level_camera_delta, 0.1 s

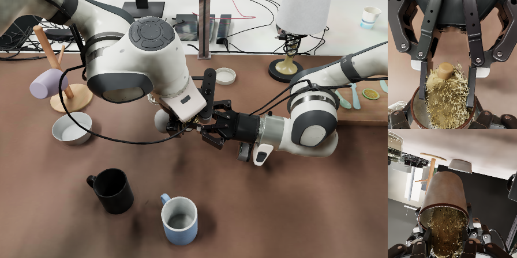R -9 528 492, -98 -6 21, -22 23 -95, 42. L -39 555 513, 10 94 34, -13 35 -93, 77. Camera 676, -1 76 65, 100 1 0

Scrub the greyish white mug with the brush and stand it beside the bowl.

R501506497550474483460 L500500501500500500460
